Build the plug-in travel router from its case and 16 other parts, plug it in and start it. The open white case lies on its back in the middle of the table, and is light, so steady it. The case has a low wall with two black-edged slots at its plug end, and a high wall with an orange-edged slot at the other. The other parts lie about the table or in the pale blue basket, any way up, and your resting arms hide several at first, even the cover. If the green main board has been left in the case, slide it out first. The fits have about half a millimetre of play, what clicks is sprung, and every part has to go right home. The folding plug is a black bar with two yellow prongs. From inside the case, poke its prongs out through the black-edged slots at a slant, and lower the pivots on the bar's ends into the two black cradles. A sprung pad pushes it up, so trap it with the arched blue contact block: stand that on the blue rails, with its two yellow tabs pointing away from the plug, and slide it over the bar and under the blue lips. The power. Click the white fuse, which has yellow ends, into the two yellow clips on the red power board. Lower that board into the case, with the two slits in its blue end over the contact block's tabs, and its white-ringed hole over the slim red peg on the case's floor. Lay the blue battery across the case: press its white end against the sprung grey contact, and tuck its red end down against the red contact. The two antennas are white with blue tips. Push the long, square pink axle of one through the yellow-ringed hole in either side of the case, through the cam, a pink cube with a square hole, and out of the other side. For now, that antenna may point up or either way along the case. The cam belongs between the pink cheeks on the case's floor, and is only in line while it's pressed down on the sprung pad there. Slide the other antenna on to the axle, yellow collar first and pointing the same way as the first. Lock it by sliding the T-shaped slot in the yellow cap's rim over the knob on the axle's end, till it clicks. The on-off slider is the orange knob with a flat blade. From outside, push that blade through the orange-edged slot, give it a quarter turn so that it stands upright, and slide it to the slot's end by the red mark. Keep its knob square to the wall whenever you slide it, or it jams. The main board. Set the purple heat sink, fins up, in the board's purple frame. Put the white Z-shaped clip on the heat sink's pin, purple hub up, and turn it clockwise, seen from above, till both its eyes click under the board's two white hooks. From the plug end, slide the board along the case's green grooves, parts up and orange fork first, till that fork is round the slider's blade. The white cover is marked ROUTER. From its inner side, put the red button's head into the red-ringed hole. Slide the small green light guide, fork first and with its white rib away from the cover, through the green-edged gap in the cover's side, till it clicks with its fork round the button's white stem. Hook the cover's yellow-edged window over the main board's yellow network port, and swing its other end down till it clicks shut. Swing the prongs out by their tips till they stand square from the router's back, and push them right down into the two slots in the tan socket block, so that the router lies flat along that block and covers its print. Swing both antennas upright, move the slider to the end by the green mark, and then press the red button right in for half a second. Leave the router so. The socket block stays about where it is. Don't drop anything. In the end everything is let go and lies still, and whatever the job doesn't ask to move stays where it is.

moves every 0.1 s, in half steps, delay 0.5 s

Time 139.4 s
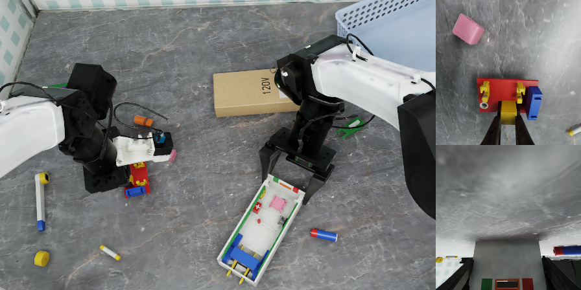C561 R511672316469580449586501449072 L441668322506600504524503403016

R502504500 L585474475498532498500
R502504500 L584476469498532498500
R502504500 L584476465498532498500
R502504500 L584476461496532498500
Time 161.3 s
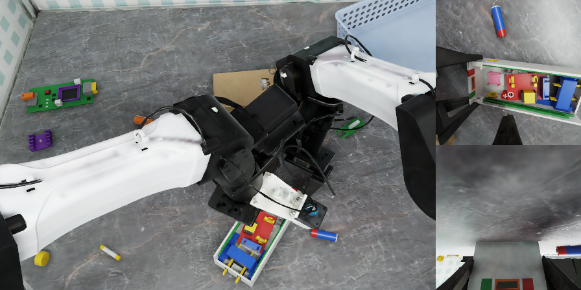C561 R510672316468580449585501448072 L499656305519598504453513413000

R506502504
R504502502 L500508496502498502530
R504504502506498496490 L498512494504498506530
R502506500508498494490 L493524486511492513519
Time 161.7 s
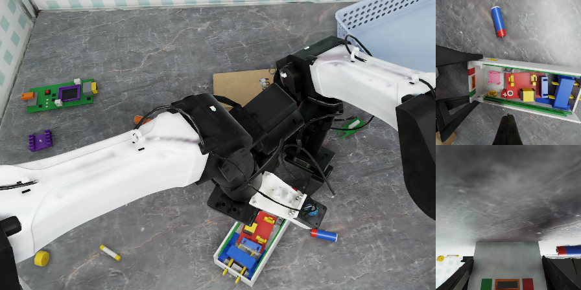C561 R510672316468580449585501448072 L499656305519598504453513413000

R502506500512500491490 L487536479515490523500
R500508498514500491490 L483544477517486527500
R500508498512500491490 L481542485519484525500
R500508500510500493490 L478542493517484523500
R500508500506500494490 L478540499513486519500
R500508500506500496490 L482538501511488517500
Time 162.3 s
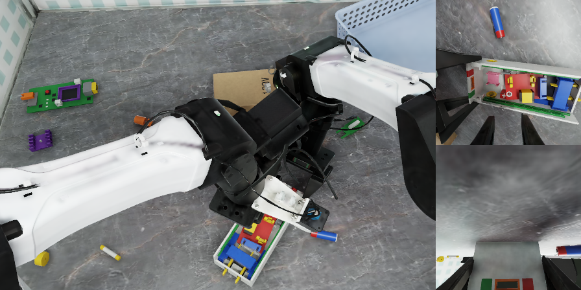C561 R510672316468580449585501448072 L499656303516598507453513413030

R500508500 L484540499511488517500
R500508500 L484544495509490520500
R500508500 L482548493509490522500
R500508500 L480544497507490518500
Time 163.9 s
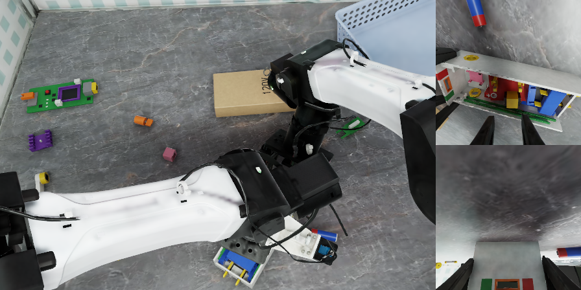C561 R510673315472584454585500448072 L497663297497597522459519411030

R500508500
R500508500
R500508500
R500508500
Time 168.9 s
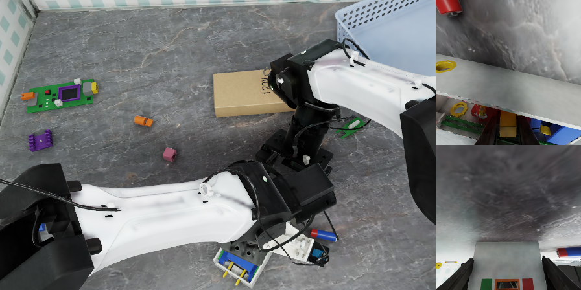C561 R510673315472584454585500448072 L496673299492597523459518411024

R500508500 L500500500498500500500
R500508500 L500496502490500497500
R500508500 L500494502482502493500
R500508500 L500490502473504489500
R500508500 L500488502469506488500
R500508500 L504488502472514492500
R500508500 L508486498474522493500
R500508500 L510488495480524497500
R500508500 L510490495484522499500
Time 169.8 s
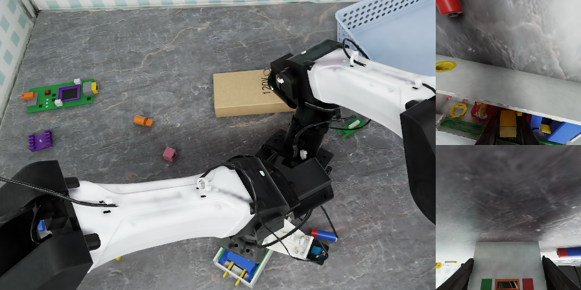C561 R510673315472584454585500448072 L496672299494598518459514410024

R500508500 L510490491488516499500
R500508500 L509492489490512499500
R500508500 L509492489492506496500
R500508500 L509492489494504496500
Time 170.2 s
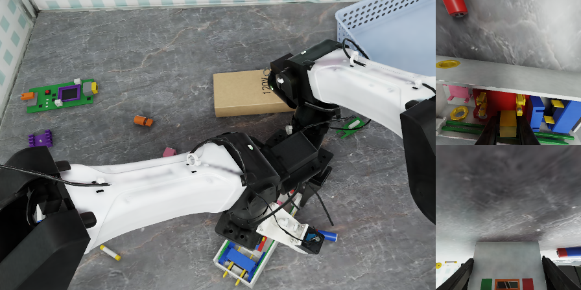C561 R510673315472584454585500448072 L495672301499600506455505411024

R500508500 L510492491494502496500
R500508500 L510492491494502496500
R500508500 L508492492494502498500
R500508500 L510494493
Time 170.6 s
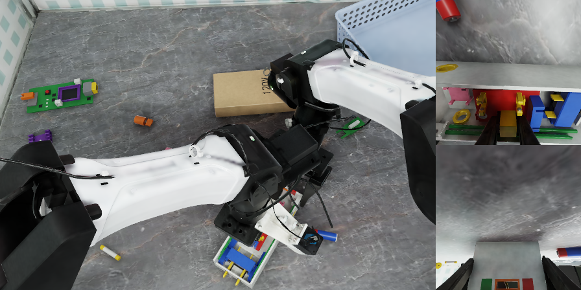C561 R510673315472584454585500448072 L495671301498600503449502414024

R500508500 L506496496
R500508500
R500508500
R500508500
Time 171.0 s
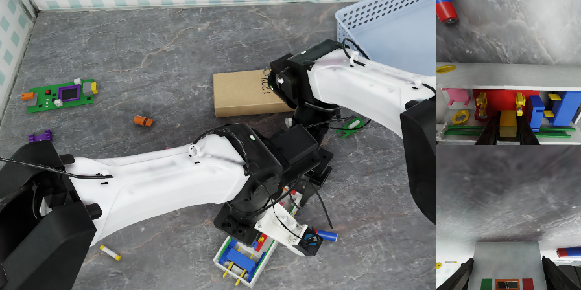C561 R510673315472584454585500448072 L496671300498600502448501415024

R500508500
R500508500
R500508500
R500508500
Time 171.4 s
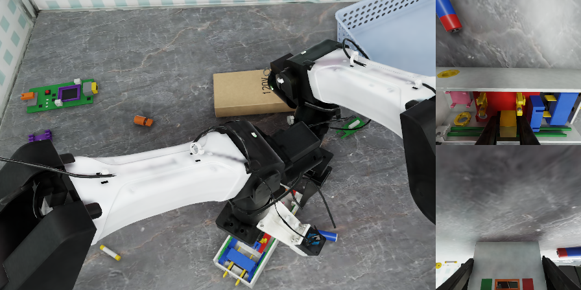C561 R510673315472584454585500448072 L497670300500600499447499415024

R500508500
R500508500
R500508500
R500508500
R500508500
R500508500
R500508500
R500508500
R500508500 L502498498500502498500
R500508500 L504494494
R500508500 L501486490502504498500
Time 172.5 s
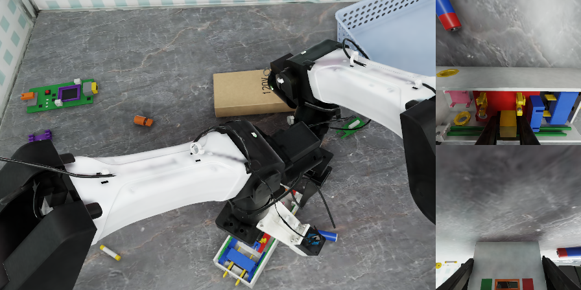C561 R510673315472584454585500448072 L496670300499600500447499415024

R500508500 L499478488
R500508500 L495474484
R500508500 L491470482
R500508500 L491470484
R500508500 L489474485
R500508500 L489482487
R500508500 L487488489
R500508500 L489490491
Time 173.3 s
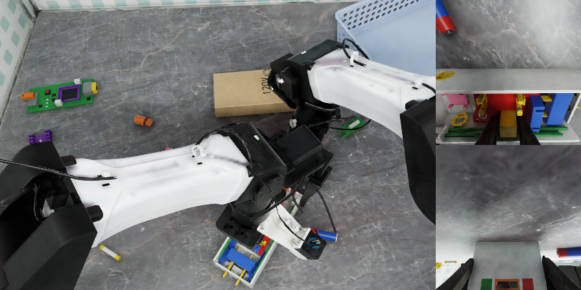C561 R510673315472584454585500448072 L496670299498600500446499416024

R500508500 L489490491
R500508500 L489490491
R500508500 L494490492
R500508500 L498492496
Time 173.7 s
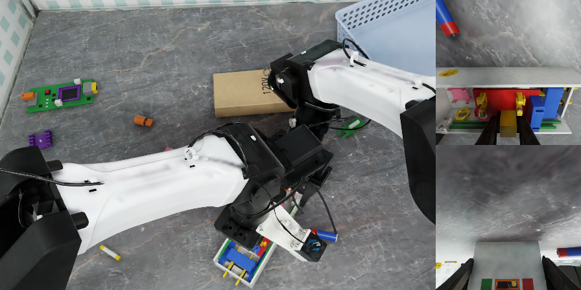C561 R510673315472584454585500448072 L496668298500600501446500416024

R500508500
R500508500
R500508500
R500508500
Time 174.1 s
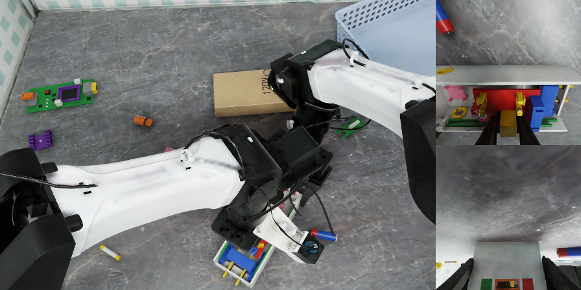C561 R510673315472584454585500448072 L495667297499600501445500416024

R500508500
R500508500
R500508500 L498502502
R500508500 L496504504498498500500
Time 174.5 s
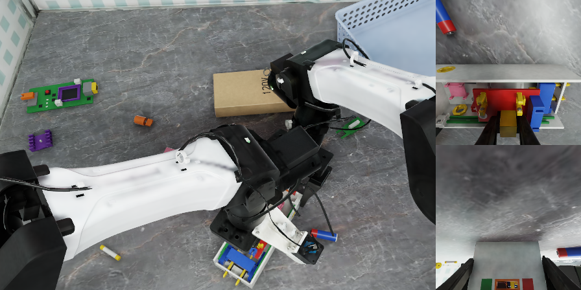C561 R510673315472584454585500448072 L495666297500600501446500416024

R500508500 L496506504
R500508500 L498506504
R500508500 L498508504
R500508500 L500508504
R500508500 L500506504
R500508500 L502506506
R500508500 L502504506
R500508500 L502504506
R500508500 L502504506
R500508500 L504504504
R500508500 L504504500
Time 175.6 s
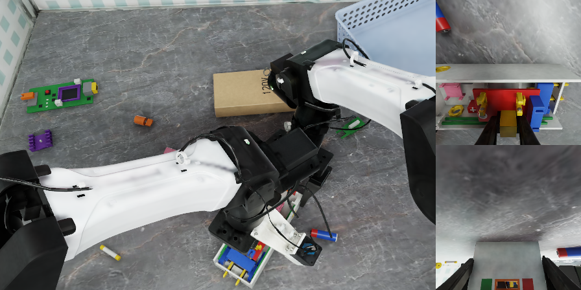C561 R510673315472584454585500448072 L494667296499600500446500416024

R500508500 L504504498
R500508500 L502504498
R500508500 L500504498
R500508500 L500504498
R500508500 L500504498
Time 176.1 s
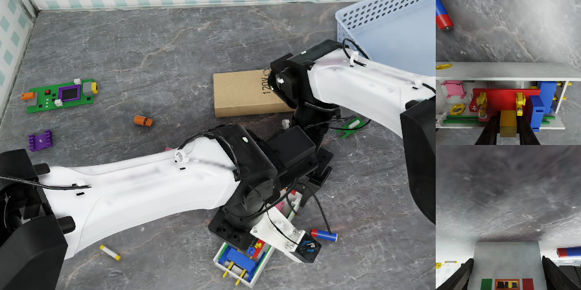C561 R510673315472584454585500448072 L494667297500600501447500415024

R500508500 L500504498
R500508500 L500504500
R500508500 L498504500
R500508500
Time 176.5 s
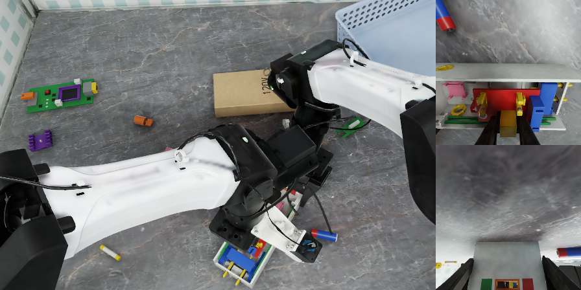C561 R510673315472584454585500448072 L495667297500600500447501415024

R500508500
R500508500
R500508500 L500502500
R500508500 L500504500
R500508500 L500508500
R500508500 L500510500
R500508500 L500512498
R500508500 L500510500
R500508500 L502510500
R500508500 L502510500
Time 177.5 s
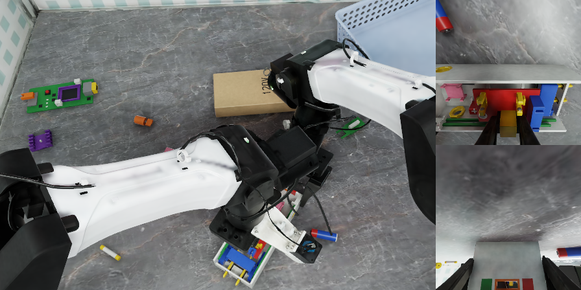C561 R510673315472584454585500448072 L495668297500600500446500416024

R500508500 L502512500
R500508500 L500514500
R500508500 L502516498
R500508500 L504514496
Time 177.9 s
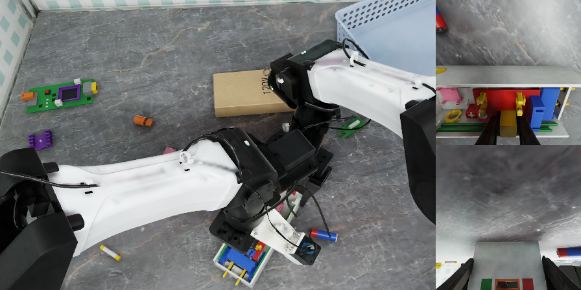C561 R510673315472584454585500448072 L495669297500600500446500416024

R500508500 L504514496
R500508500 L502514498
R500508500 L500514498
R500508500 L498514498
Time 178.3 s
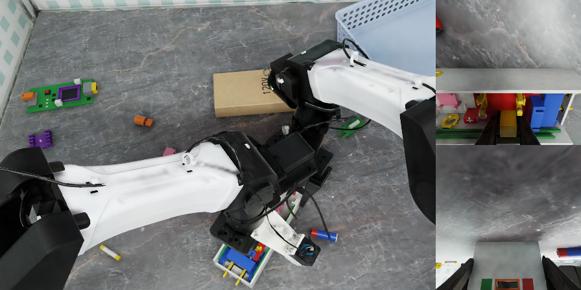C561 R510673315472584454585500448072 L495671297500600500446500416024

R500508500 L498510496
R500508500 L498508496
R500508500 L498506496
R500508500 L498506496
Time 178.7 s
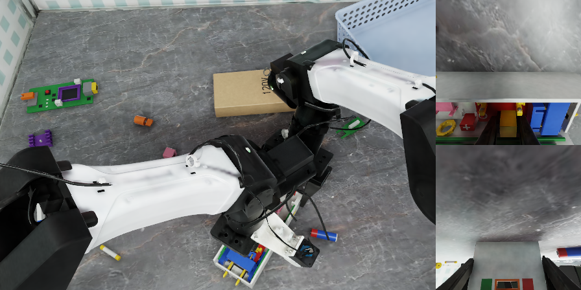C561 R510673315472584454585500448072 L495673297500600500446500416024

R500508500 L498506496
R500508500 L498506496
R500508500 L496506498
R500508500 L496506498
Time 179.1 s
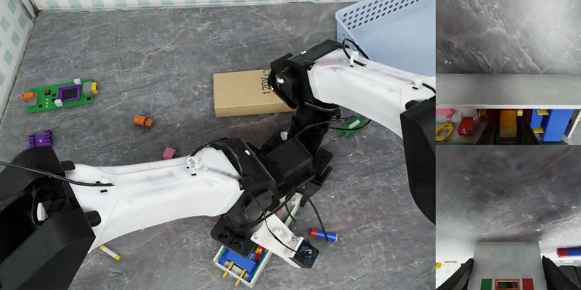C561 R510673315472584454585500448072 L495674297500600500446500416024

R500508500 L496506496
R500508500 L496506496
R500508500 L496506496
R500508500 L496506496
R500508500 L496506496
R500508500 L496506496
R500508500 L496506496
R500508500 L496504500
R500508500 L496504502
R500508500 L496504504500498500514
R500508500 L500502502500500500512
R500508500 L500502502500500500508
R500508500
R500508500 L498498498
R500508500 L498496498
R500508500 L498480498
R500508500 L498466500
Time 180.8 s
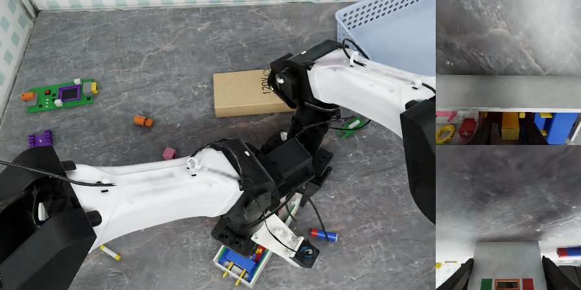C561 R510673315472584454585500448072 L495675297501600501446501416035

R500508500 L494446500500494502500
R500508500 L490430501500488500500
R500508500 L480430505502474500500
R500508500 L472432507504460498500
R500508500 L469440512506450498500
R500508500 L467446514506444498500
R500508500 L463454512506442500494
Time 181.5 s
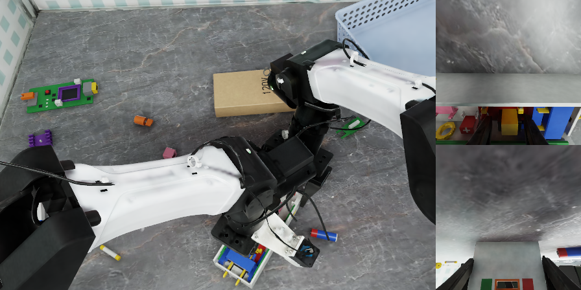C561 R510673315472584454585500448072 L495673297500600500447500415035

R500508500 L458460510506440502494
R500508500 L456462508506440502495
R500508500 L458462508508440502500
R500508500 L458462508510440501500
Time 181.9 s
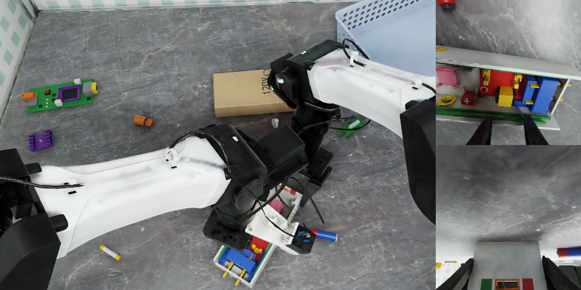C561 R510673315472584454585500448072 L491667297500600500461499408035

R500508500 L458464508510440501500
R500508500 L456466508510440501500
R500508500 L456466508510438499500
R500508500 L456468508510440499500
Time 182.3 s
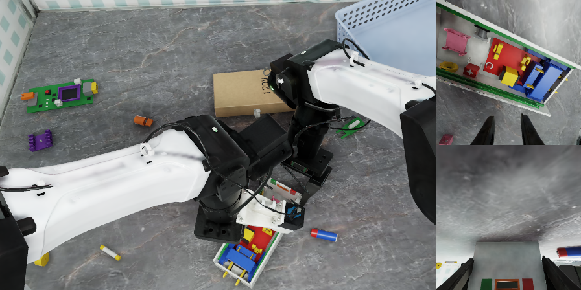C561 R510673315472584454585500448072 L486664298499600500488499401029

R500508500 L458468508510440499500
R500508500 L458470508510440501500
R500508500 L458472506510440501500
R500508500 L458474504510440501500
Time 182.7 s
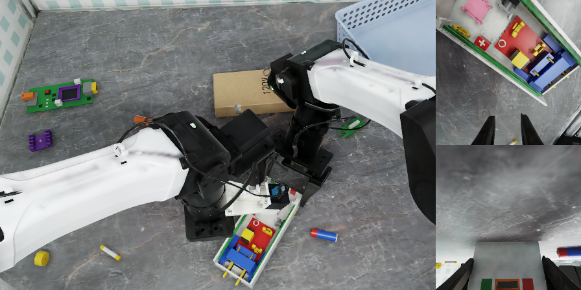C561 R510673315472584454585500448072 L481661299498600501515501401029

R500508500 L458474504512438501500
R500508500 L458476504512438501500
R500508500 L458476504512438501500
R500508500 L456478504512440501500
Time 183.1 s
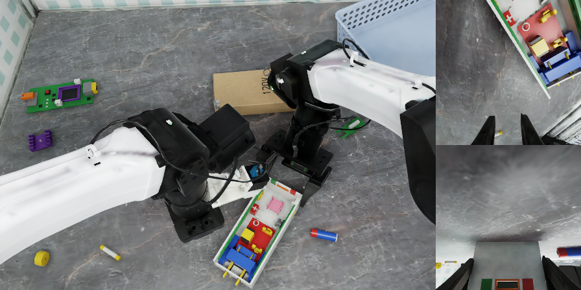C561 R510673315472584454585500448072 L475659299497600501542502409029

R500508500 L456480504512440501500
R500508500 L456482502512440501500
R500508500 L458482502512440501500
R500508500 L458484502512440501500
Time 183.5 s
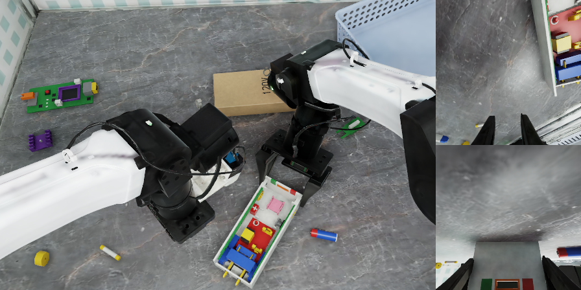C561 R510673315472584454585500448072 L470658299496600502565504425029

R500508500 L458484502514440501500
R500508500 L458486500514438503500
R500508500 L458488500514440503500
R500508500 L458490500514440503500
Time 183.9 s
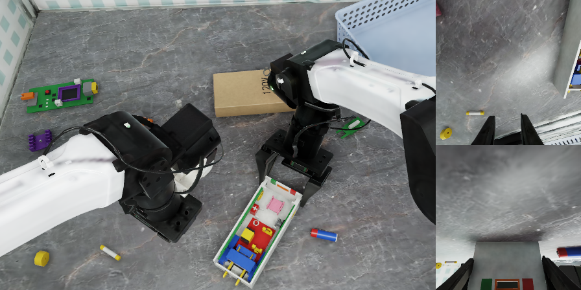C561 R510673315472584454585500448072 L464657298495600502584505445029

R500508500 L456492500514438503500
R500508500 L458492500514438503500
R500508500 L458492502514440503500
R500508500 L458494502516440503500
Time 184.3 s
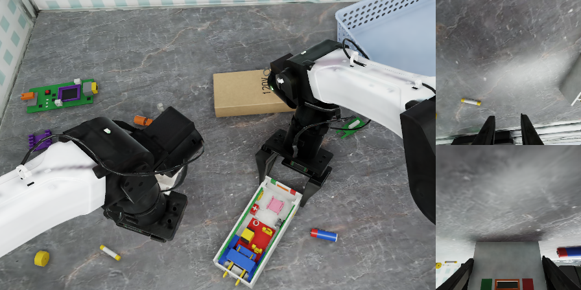C561 R510673315472584454585500448072 L460657297494600503595506471029

R500508500 L458496500516440503500
R500508500 L460498500516440503500
R500508500 L462498502518440503500
R500508500 L464498504518440503500
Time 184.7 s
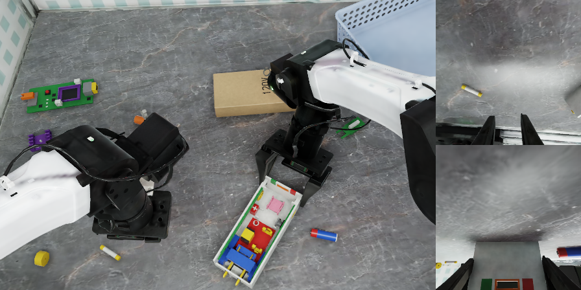C561 R510673315472584454585500448072 L454658296493600503600507498029

R500508500 L464498504518440503500
R500508500 L464500506520438503500
R500508500 L464502504520438503500
R500508500 L464504502520440503500
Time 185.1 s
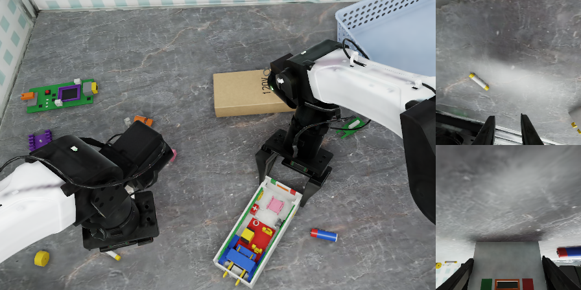C561 R510673315472584454585500448072 L449660293491600503596508526029

R500508500 L464504504518440503500
R500508500 L466504504518442503500
R500508500 L466506504518442503500
R500508500 L474500507518458503500
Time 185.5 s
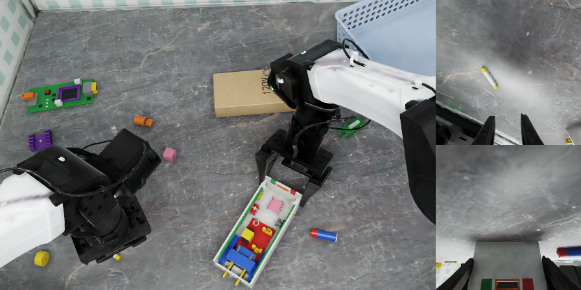C561 R510673315472584454585500448072 L444661292489599503585507552029

R500508500 L479504511516470503500
R500508500 L483504515514478505500
R500508500 L483508513512482505500
R500508500 L483508513512484505500
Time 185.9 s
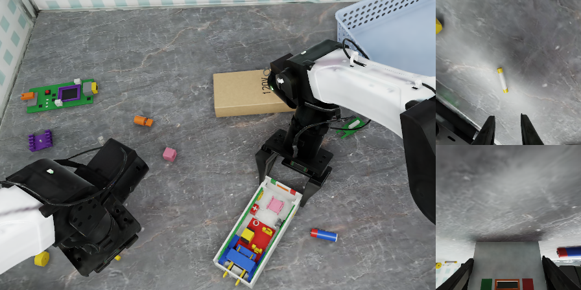C561 R510673315472584454585500448072 L440664290488599503568506573029

R500508500 L485508515512488505500
R500508500 L485510515510492505500
R500508500 L487508517510494505500
R500508500 L487502515510496505500
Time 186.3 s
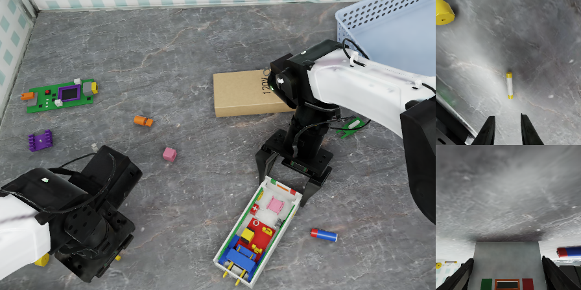C561 R510673315472584454585500448072 L438666289488599504557503582029

R500508500 L489498515510496505500
R500508500 L489494513508496506500
R500508500 L489492513508496508500
R500508500 L489492511508498508500
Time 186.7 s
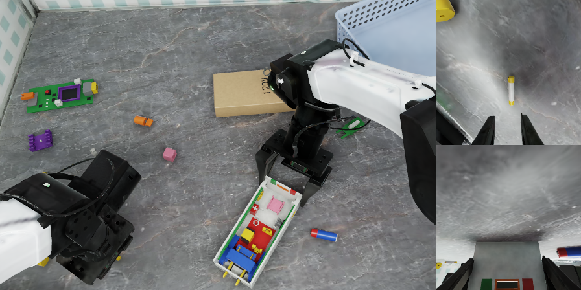C561 R510673315472584454585500448072 L437669289488599505553502585029

R500508500 L489492511508498508500
R500508500 L491492511506498506500
R500508500 L494494508506498504500
R500508500 L496494506
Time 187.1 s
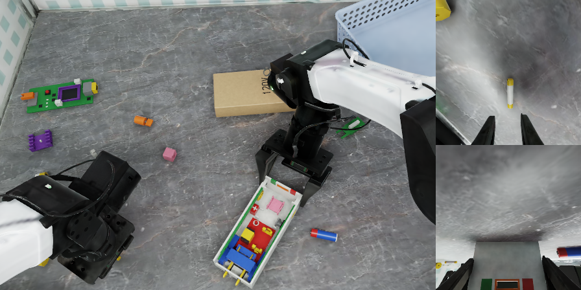C561 R510673315472584454585500448072 L437670289489599505553502585029

R500508500 L500494504
R500508500 L502496502
R500508500
R500508500
